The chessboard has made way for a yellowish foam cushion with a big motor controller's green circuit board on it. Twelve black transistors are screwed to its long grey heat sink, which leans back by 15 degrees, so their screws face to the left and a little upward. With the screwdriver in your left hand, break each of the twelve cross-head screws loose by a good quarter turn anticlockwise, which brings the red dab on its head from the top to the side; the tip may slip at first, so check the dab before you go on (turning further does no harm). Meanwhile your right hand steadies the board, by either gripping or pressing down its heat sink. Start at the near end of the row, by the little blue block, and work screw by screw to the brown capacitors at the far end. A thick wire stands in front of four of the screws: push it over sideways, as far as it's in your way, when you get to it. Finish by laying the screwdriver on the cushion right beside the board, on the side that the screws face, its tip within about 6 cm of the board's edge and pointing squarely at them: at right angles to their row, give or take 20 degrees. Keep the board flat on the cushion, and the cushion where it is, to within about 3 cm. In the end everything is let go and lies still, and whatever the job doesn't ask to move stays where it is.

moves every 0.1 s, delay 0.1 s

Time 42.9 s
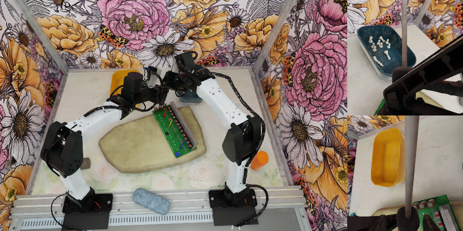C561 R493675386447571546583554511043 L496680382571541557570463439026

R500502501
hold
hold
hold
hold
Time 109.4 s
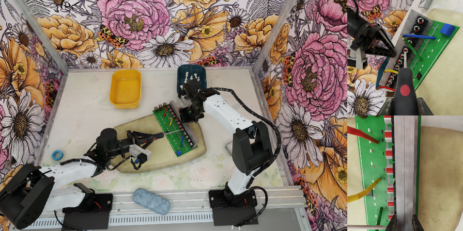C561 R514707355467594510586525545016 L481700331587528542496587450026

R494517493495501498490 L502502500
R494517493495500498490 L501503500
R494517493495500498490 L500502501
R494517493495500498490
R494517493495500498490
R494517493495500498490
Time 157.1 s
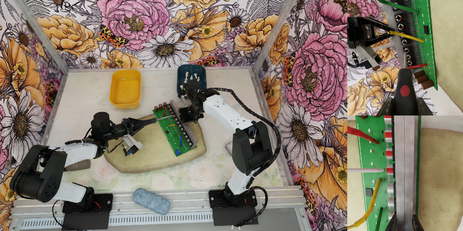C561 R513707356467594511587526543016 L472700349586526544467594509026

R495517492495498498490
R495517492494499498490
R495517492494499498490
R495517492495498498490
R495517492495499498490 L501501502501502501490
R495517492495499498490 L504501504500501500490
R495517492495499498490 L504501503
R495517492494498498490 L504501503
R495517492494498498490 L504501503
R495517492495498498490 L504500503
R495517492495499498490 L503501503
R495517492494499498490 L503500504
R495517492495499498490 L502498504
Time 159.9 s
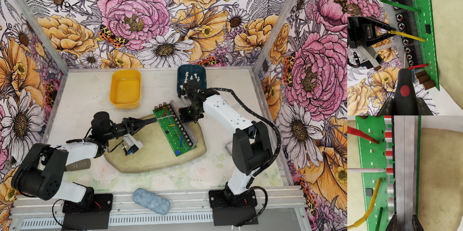C561 R513707356467594511587526543016 L472700349587525543468594510026

R495518492494498498490 L498501497
R495517492495499498490 L499498499
R495517492495499498490 L499497500
R495517492494498498490 L499497500
R495517492494499498490
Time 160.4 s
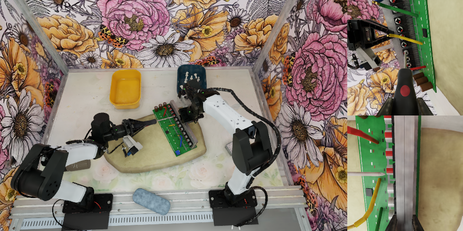C561 R513707356467594511587526543016 L472700348587525542468594509026

R495517492495498498490
R495517492495498498490
R495517492494498498490
R495518492494499498490 L498499500500500503490
R495517492495499498490 L496497500499498501490
R495517492495498498490 L496498500
R495517492494498498490 L497501501
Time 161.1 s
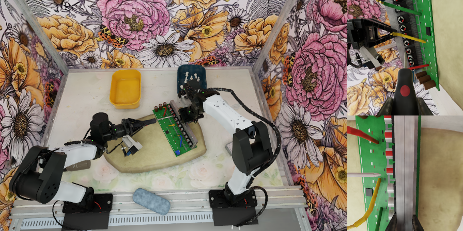C561 R513707356467594511587526543016 L471698348587524543468594511026

R495517492494499498490 L499506500498499501490
R495517492495499498490 L499506500497499502490
R495517492495498498490 L499506501
R495517492495498498490 L499505501
R495517492495499498490 L499504501
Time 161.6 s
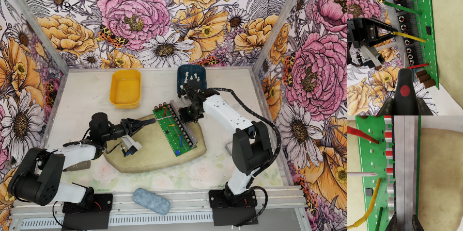C561 R513707356467594511587526543016 L471698347587525543468594510026

R495517492495498498490 L499502502
R495518492494498498490 L500501502
R495517492495498498490 L500500502
R495517492495499498490 L500499502
R495517492495498498490 L500499502
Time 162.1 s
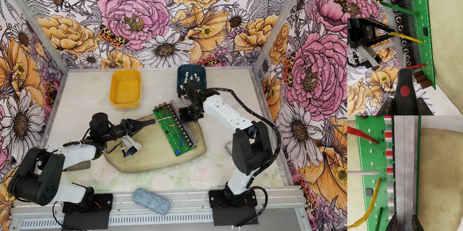C561 R513707356467594511587526543016 L471700347586527543467594508026

R495517492494498498490 L501498502
R495518492494498498490 L501498501
R495517492495498498490 L501498501
R495517492495498498490 L501498501
R495518492494498498490 L501498501
R495518492494499498490 L500498501
R495517492495498498490
R495517492495498498490
R495517492494498497490
R495517492494499497490 L502501502501501500490
R495517492495498498490 L505502504
R495517492495498498490 L504502504
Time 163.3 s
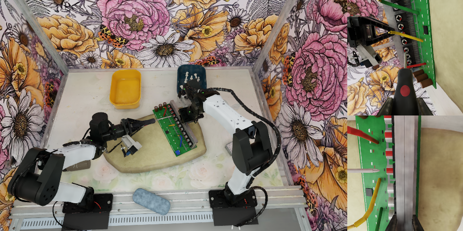C561 R513707356467594511587526543016 L471699348586527544467594508026

R495518492494498497490 L503501503
R496518492494498497490 L502500501
R495517492495499498490 L502500501
R496517492495499498490
R495517492495498498490
R495517492495498498490
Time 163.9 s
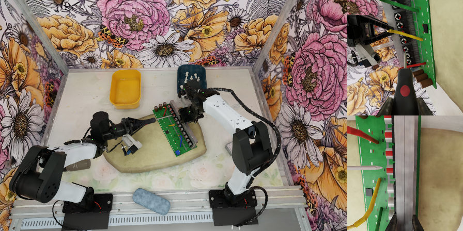C561 R513707356467594511587526543016 L471700349586526544467594508026

R495518492494498497490
R495517492495498498490
R495517492495498498490
R495517492495498498490
R495517492495499498490 L498503498501501501490
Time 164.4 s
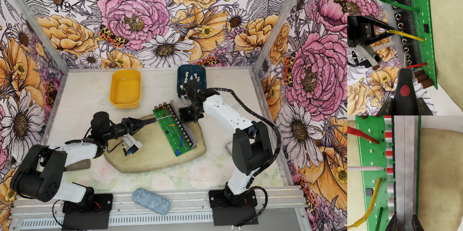C561 R513707356467594511587526543016 L472700349586526544467594509026

R496517492494499497490 L498505497500501499490
R496518492494498497490 L498505497
R495517492495498498490 L498506496
R496517492494498498490 L498505494
R495517492495498498490 L498505494
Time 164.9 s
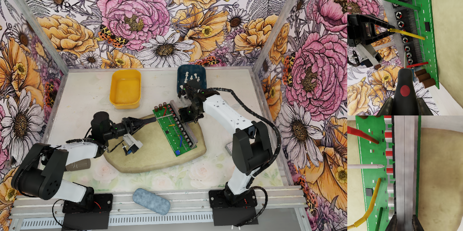C561 R513707356467594511587526543016 L472699350586525544468594511026

R495517492495498497490 L497506494
R495518492494498497490 L497506494
R495518492494498498490 L499506493
R496517492495499498490 L499504495
R496518491495498497490 L499501497
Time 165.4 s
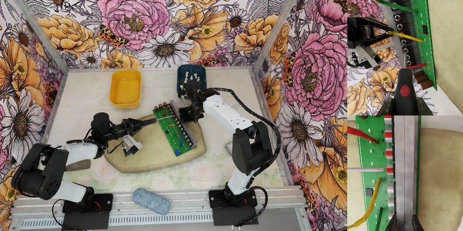C561 R513707356467594511587526543016 L472701349586525543468594510026

R495518492494498497490
R495517492495498498490
R496517492495499498490
R496517492495499497490
R495518492495498497490
R495517492494498498490 L501497503492497498490
R496517492494499498490 L502496505484495497490
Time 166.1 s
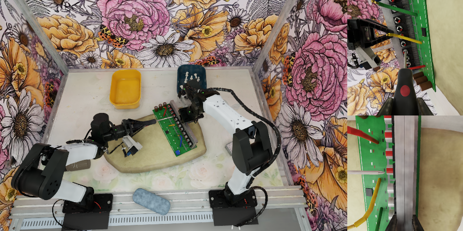C561 R513707356467594511587526543016 L472701348587525543468594509026

R496517492495498497490 L502495505486496497490
R495517492495498497490 L502493506491497498490
R495518492495498498490 L501494505496497499490
R496517492494499498490 L501495504497498500490
R496517492495499497490 L501494504
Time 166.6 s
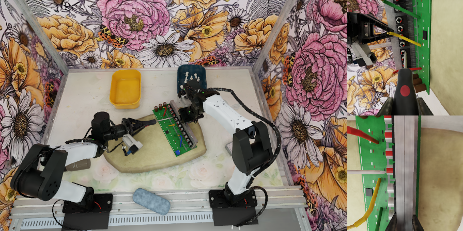C561 R513707356467594511587526543016 L472701348587528542471596497026

R495517492495498497490 L501494505
R495517492495498498490 L501494505
R496517492495499498490 L500496504
R496517492494499497490 L500499502
R496518492494498497490
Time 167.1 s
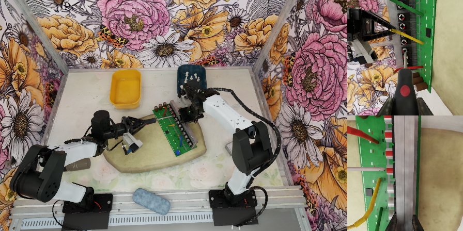C561 R513707356467594511587526543016 L472700349586528542471596495026

R495517491495498497490
R496518492495498498490
R496517492494499497490
R495517492494498497490 L502499500
R495517492495498498490 L503499500
R496518492495498498490 L503499500
R496518492494498497490
R495518491494498497490
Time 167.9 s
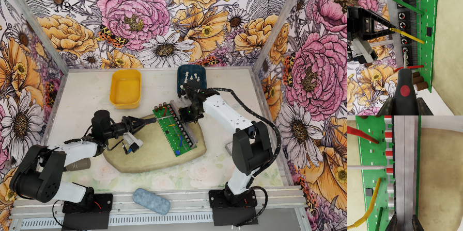C561 R513707356467594511587526543016 L472700350586529543471595495026

R496518492494498497490
R496517492495498497490
R496517492495498498490
R496518492494498497490
R495518492494498497490
R496517492495498497490 L502501501
R496517492495499498490 L505501502
R496517492495498498490 L507502504
R496517492495498497490 L508504505
R496517492495498497490 L505503505493497496490
R496517491494498498490 L503502504486495493490
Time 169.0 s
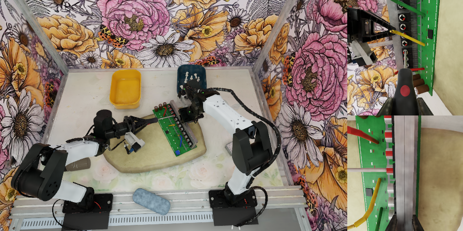C561 R513707356467594511587526543016 L474700350586529543471595494026

R496518492494498497490 L502502504467490484490
R495517492495498497490 L502501505451485477490
R495517491495498497490 L503501505438481471490
R495517492495498498490 L502501505431479468490
R496517492495498498490 L502502505428478466490
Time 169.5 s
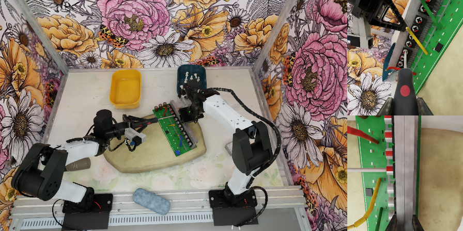C561 R513707356467594511587526543016 L474700350586529542497585448026

R496517491494498497490 L502502505426478466490
R495518491494498497490 L502502504425477465490
R495517491495498497490 L502502504425477465490
R496517491495498497490 L502502504425477465490
R496517492495498498490 L503502504425478465490
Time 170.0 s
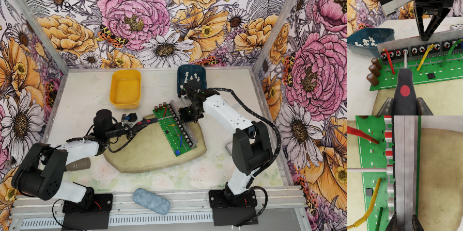C561 R513707356467594511587526543016 L474700350586528543542507410026

R496518492494498497490 L503502504426478465490
R495517491495498497490 L503502504426478465490
R495517492495498498490 L501502503447485475490
R496517492495498498490 L499501502468491485490
R495517491495498497490 L499501502485496492490
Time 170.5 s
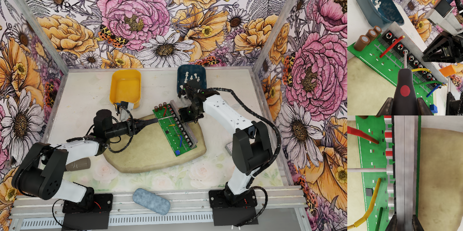C561 R513707356467594511587526543016 L474700350586528543548427452026

R495517491495498497490 L499501502493498496490
R496517492495498498490 L500501502497500498490
R496517492495498497490
R495517492495498497490
R495517492495498498490
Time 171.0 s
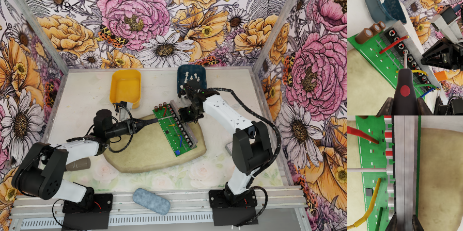C561 R513707356467594511587526543016 L474700350586528543546420462026

R496517491494498497490
R496517492495498497490
R495517491495498497490
R495517491494498498490
R496517492495498498490
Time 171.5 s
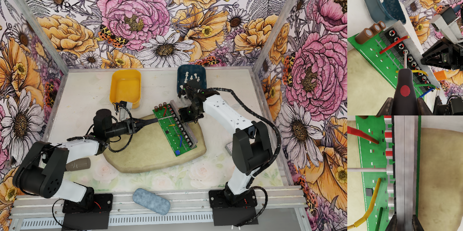C561 R513707356467594511587526543016 L474700350586528542545419462026

R495517492495498497490 L493498497508502504490
R496517492495498497490 L488496494513503506490
R495517492495498498490 L487496492514504506490
R496517491494498497490 L486495491510503505490
R496517491495498497490 L488496491506502503490
R496517491495498497490 L490500493509503505490
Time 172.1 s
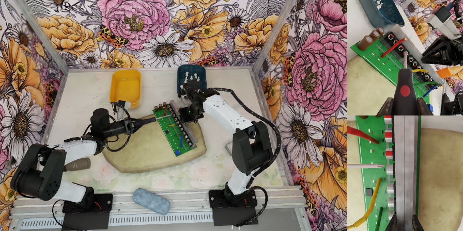C561 R513707356467594511587526543016 L471698350586527543547426452026

R496517492495498497490 L491504496511505506490
R496517492495498497490 L492505498513506508490
R496518491494498497490 L494505497509505506490
R496517491494498498490 L497506498512506508490
R496517491495498497490 L500505500517507510490
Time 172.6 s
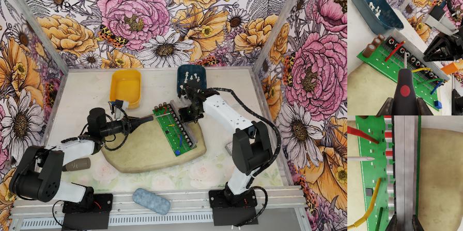C561 R513707356467594511587526543016 L469698351586526543549436441026

R496517491495498497490 L499504501533511517490
R496518492495498497490 L499504499548515524490
R496517492495498498490 L498504497559518529490
R496518491494498497490 L498504497565520531490
R496517491494498497490 L498503497568521533490
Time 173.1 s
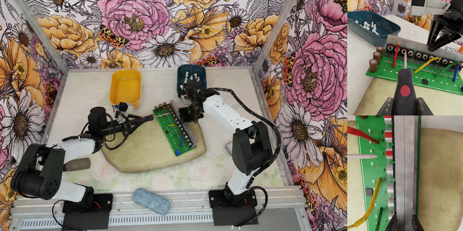C561 R513707356467594511587526543016 L469698352586527543548483414026

R496517492495498497490 L498503497569521533490
R496517491495498497490 L498503497570521534490
R496517492495498497490 L498503497570521534490
R496517492495498497490 L500504498557518528490
R496517491495498498490 L502504499545514522490
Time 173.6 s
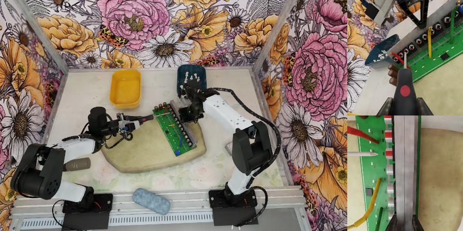C561 R513707356467594511587526543016 L469699352586527543515568428026

R496517492495498498490 L502504498527509514490
R496517491494498497490 L501504498515505508490
R496517491494498497490 L500502498508502504490
R496518491495498497490 L500502498504501502490
R496517491495498497490 L500502498
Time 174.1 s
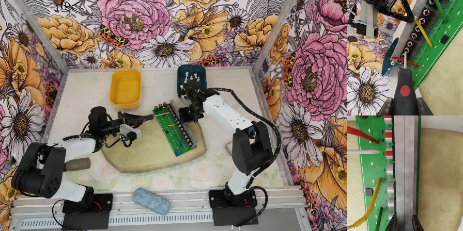C561 R513707356467594511587526543016 L469699353586527543497587451026

R496517492495498497490 L500504497
R496517492495498497490 L500504497
R496518491494498497490 L500504497
R496517491495498497490 L500504497
R496517492495498497490 L499504497
R496518492495498497490 L499504498
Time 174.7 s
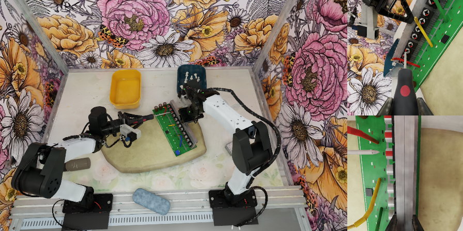C561 R513707356467594511587526543016 L469699353586527543496588453026

R496518491494498497490 L499503499
R496518491494498497490
R496517491495498497490
R496517492495498497490
R496517491494498497490 L502500502
R496518491494498497490 L505500503
R496517491495498497490 L505500504
R496517492495498497490 L504499504
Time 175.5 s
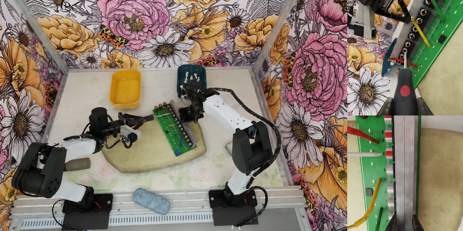C561 R513707356467594511587526543016 L469700352586528543495587452026

R496517492495498497490 L502497505
R496517491495498497490 L501495505
R496517491495498497490 L502495504
R496517491494498497490 L502495504
R496518492494498497490 L501495504
R496517492495498497490 L501495504
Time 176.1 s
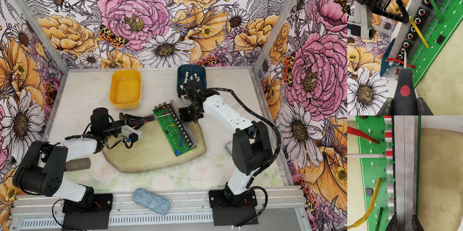C561 R513707356467594511587526543016 L470701353586529543495587451026

R496517491495498497490 L501496503
R496517491495498497490 L500498501
R496518491494498497490
R496518491494498497490
R496517491495498497490
R496518491495498497490 L502501501
R496517491494498497490 L505502502
R496518491494498497490 L507502503
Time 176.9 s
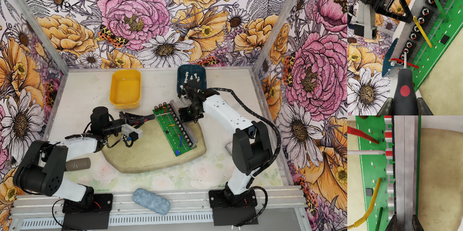C561 R513707356467594511587526543016 L470700354586528543496587452026

R496517491495498497490 L508502504
R496517492495498497490 L505501504493498497490
R496518491494498497490 L503501504485496494490
R496517491495498497490 L503501504466490485490
R496517491495498497490 L503501503449485477490
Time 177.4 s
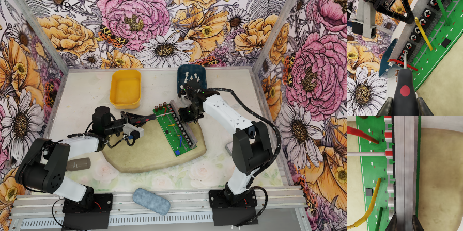C561 R513707356467594511587526542016 L472700354586528543501583445026

R495517491495498498490 L503501503436481471490
R495517491495497498490 L503501503430479468490
R496517491495497497490 L503501503427478467490
R496517491495497497490 L503501503426478466490
R496517491495498498490 L501501502425478466490
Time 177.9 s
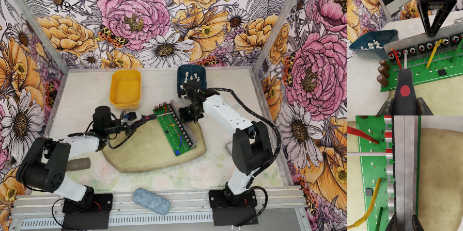C561 R513707356467594511587526542016 L472700354586527543539518410026

R496517491495498498490 L501501501425478466490
R495517491495498498490 L501501501424478466490
R495517491495497497490 L501501501424478465490
R496517491495497497490 L502501501424478465490
R496517491495497498490 L502500501425479465490
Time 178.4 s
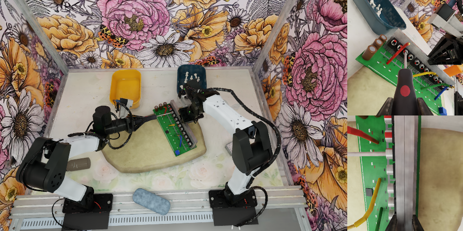C561 R513707356467594511587526542016 L472700354586528543548427451026

R495517491495497498490 L500500500446485475490
R495517491495498498490 L498500499467491485490
R496517491495498497490 L498500499484496492490
R496517491495498497490 L498500499492499496490
R495517491495497497490 L499500499496500498490
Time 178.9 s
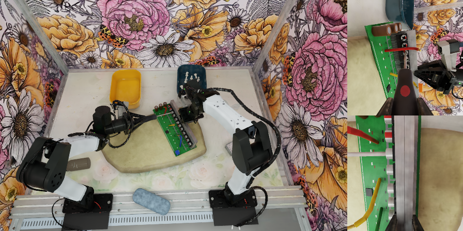C561 R513707356467594511587526542016 L472700355586528543529404504026

R495517491495497498490 L500499498
R496517491495497498490
R496517491495497497490
R495517491495498497490
R495517491495498498490
R496517491495497498490
R496517491495497497490
R495517491495497497490
R495517491495498498490 L492497496507503503490
R496517491495498498490 L485495493514505506490
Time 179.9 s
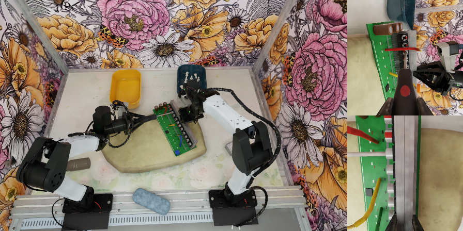C561 R513707356467594511587526542016 L472700355586528543528404506026

R496517491495498497490 L476494488512505506490
R496518491494498497490 L472494484509503505490
R497517491494498497490 L472499482512504507490
R496517491495498497490 L474504482516506509490
R496517491494498497490 L479506489519508512490
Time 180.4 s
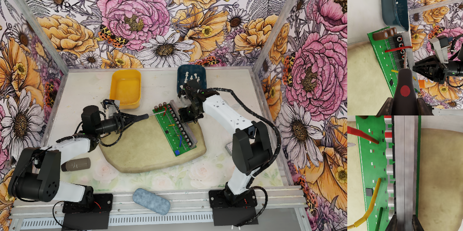C561 R513707356467594511587526542016 L462696352586525544533406490026

R496517491494498497490 L483504495522508513490
R497517492495498497490 L488502503524509513490
R496517491494498497490 L491496512526509513490
R496517491494498497490 L496495517527509513490
R496517491494498497490 L499500517526508513490
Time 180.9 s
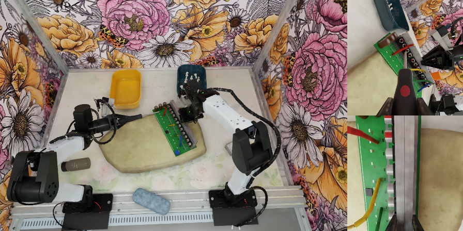C561 R513707356467594511587526542016 L456695353587526543543418462026

R496517491494498497490 L506506512525508514490
R497517491494498497490 L510508509524507514490
R496517491494498497490 L515508509525507514490
R496517491495498497490 L519508509526507514490
R496517491494498497490 L520508511528505514490
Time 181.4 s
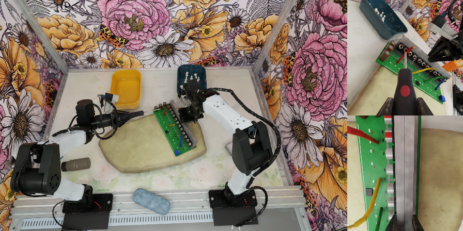C561 R513707356467594511587526542016 L458695357588526540547439436026

R497517491494498497490 L519507512529504514490
R497517491494498497490 L513504511523501510490
R496517491494497497490 L508502509516499508490
R496517491495497497490 L508502508527503513490
R496517491495496497490 L508502507540507518490
